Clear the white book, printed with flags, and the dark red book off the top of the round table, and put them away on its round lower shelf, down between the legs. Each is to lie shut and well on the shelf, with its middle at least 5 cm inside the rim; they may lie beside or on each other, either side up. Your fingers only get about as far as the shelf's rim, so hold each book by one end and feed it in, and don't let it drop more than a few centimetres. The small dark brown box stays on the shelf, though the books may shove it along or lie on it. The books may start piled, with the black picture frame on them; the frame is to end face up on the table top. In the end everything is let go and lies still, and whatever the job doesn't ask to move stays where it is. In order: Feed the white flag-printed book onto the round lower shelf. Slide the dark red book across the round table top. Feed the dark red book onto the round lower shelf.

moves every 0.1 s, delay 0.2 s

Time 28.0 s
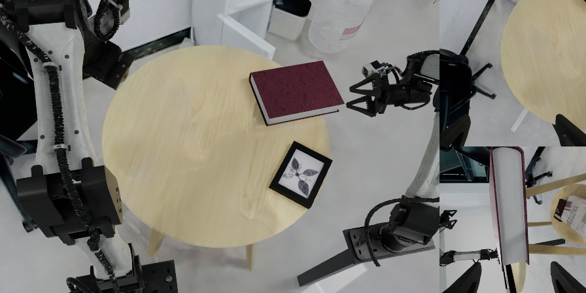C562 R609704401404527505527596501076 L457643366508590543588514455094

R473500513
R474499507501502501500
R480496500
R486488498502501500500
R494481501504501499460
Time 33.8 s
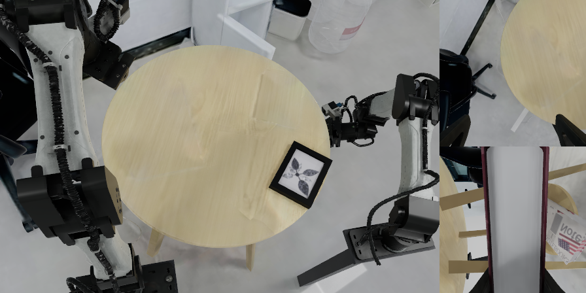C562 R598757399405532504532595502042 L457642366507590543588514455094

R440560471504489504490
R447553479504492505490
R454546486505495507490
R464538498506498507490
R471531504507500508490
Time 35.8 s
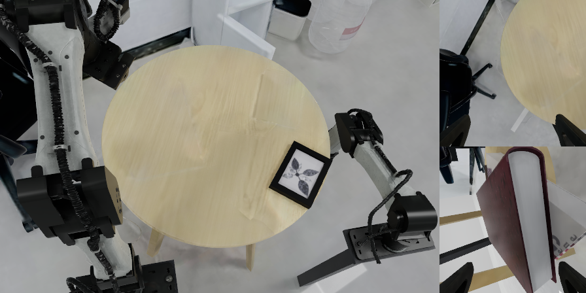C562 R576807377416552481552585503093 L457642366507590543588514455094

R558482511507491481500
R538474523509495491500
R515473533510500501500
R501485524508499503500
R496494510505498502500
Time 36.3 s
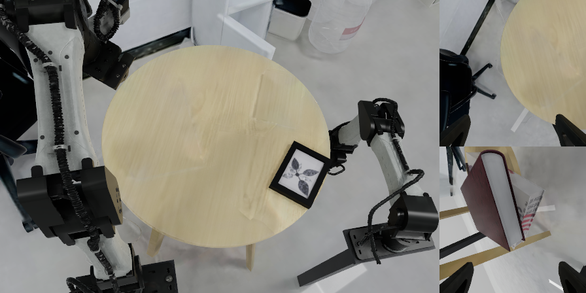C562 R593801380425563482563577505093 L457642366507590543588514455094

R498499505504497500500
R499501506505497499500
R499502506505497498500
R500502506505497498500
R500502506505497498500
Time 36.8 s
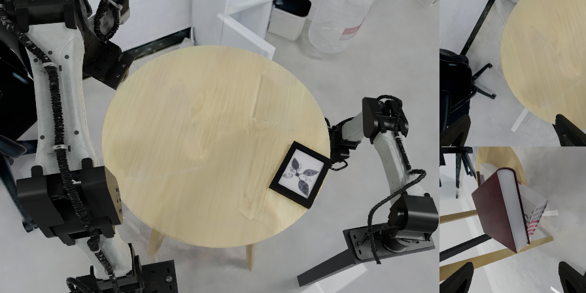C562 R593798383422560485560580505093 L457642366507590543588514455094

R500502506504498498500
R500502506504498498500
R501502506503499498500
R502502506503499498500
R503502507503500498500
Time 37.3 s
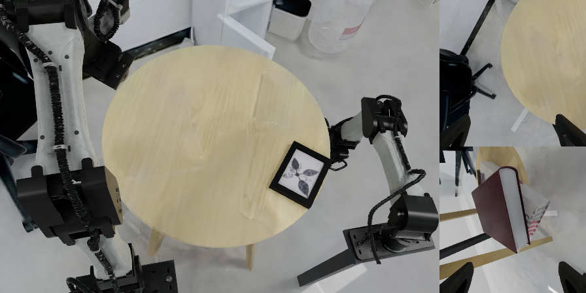C562 R592798383422560484560580508093 L457642366507590543588514455094

R502501505
R501500503
R501499502
hold
hold
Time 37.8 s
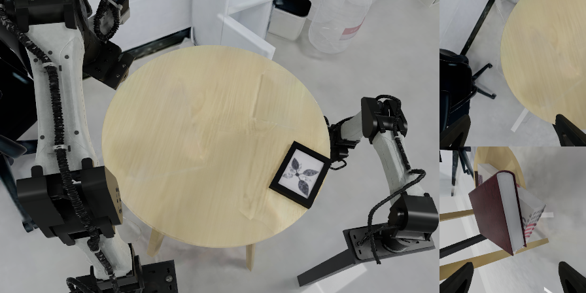C562 R593798384423562485561578511093 L457642366507590543588514455094

R500500498
R500500497
R500500497
R500500497
R500500498
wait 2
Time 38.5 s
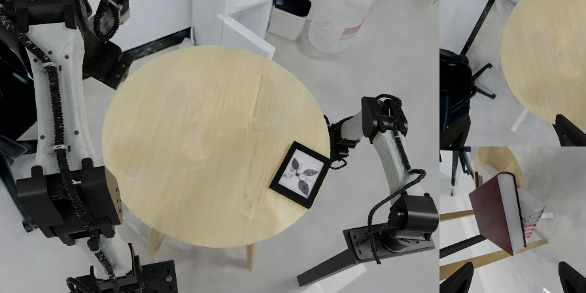C562 R593798385423563486562578511093 L457642366507590543588514455094

hold
hold
hold
hold
hold
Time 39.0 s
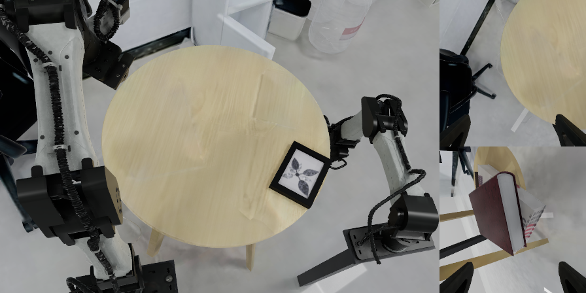C562 R593798385423563486562578511093 L457642366507590543588514455094

hold
hold
hold
hold
hold
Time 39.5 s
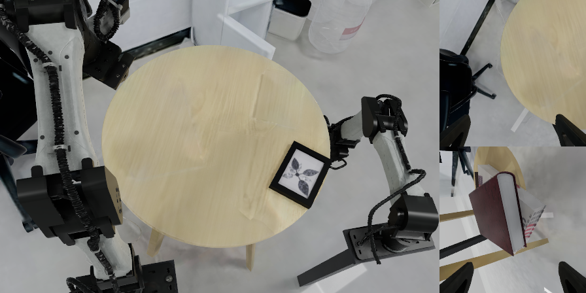C562 R593798385423563486562578511093 L457642366507590543588514455094

done
